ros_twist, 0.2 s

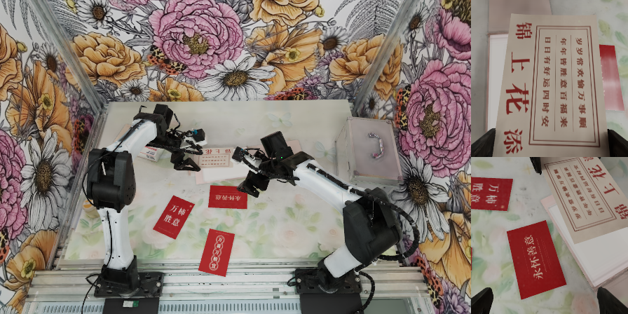R 305 -58 140, 23 62 -75, 93 -37 -2, 95. L 402 108 111, -6 -70 -71, -100 1 8, 90. Camera -150 -13 966, 54 -1 -84, -2 -100 0

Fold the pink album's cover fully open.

right_twist: {linear: {x: -0.102, y: 0.044, z: -0.029}, angular: {x: -0.11, y: 0.03, z: -0.45}}
right_gripper: {position: 0.095}
left_twist: {linear: {x: 0.044, y: 0.126, z: 0.008}, angular: {x: 0.01, y: -0.04, z: 0.45}}
left_gripper: {position: 0.087}
